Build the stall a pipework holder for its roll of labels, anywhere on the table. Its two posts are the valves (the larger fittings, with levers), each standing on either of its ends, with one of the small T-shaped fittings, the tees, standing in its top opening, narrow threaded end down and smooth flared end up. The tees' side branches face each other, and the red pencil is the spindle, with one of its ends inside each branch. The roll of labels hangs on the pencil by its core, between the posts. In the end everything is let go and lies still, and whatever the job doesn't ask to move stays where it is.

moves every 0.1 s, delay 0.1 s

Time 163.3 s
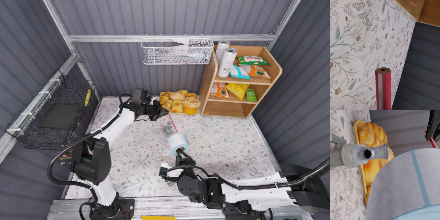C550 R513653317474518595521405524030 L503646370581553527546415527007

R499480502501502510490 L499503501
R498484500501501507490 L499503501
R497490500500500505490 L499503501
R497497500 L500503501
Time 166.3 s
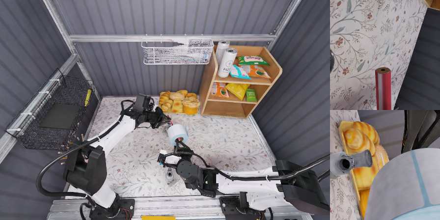C550 R512651328476517596527407524030 L506650359580555524548418531007

R492494509502498503490 L502483492505499498494
R493493506502499504490 L501483495505498498494
R494492504502499504490 L501484496505498498494
R495493503502499504490 L500484498505498498494
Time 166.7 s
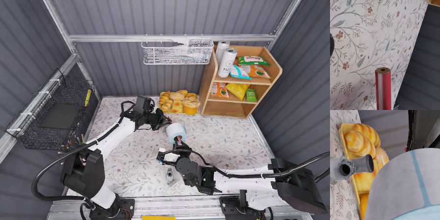C550 R511652331476517595527407524030 L506649356580555524548418531007

R497493503502499503490 L500484500505499498494
R497493503502500503490 L500484499505499498494
R497494502501500503490 L500484499505499498494
R497496501501500503514 L501486500504499498494
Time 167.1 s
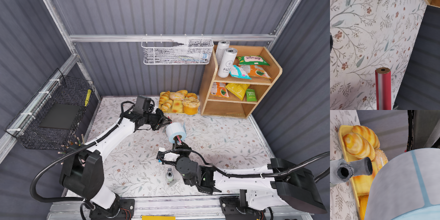C550 R510651331475517595527407523030 L506648356580555525547417530007

R497499500 L501491500503500499494
R497504499501500502519 L500497501
R498510498500500500507
R499510498
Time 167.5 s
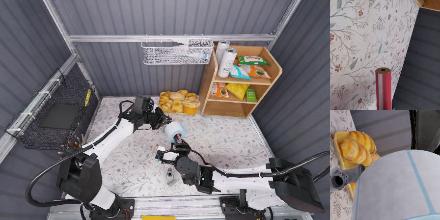C550 R509650331475514596531408522049 L506645356580553528546416528007

R501509498
R502509498
R502509498499500497500
R502509498499500497500
